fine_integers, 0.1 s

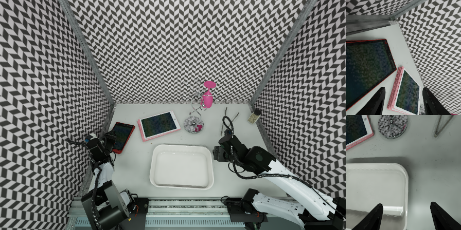R 210 -165 212, 54 13 -83, -1 -99 -16, 65. L 338 435 166, 93 10 -36, 37 -40 84, 50. Camera -108 69 910, 63 1 -78, 0 -100 -1
20987,-16504,21205,-28694,780,-8427,6532,33801,43546,16597,18203,12751,13322,5049

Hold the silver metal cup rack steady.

23524,-16651,24477,-28418,237,-9636,6628,34883,41891,16903,18813,11026,13564,5038
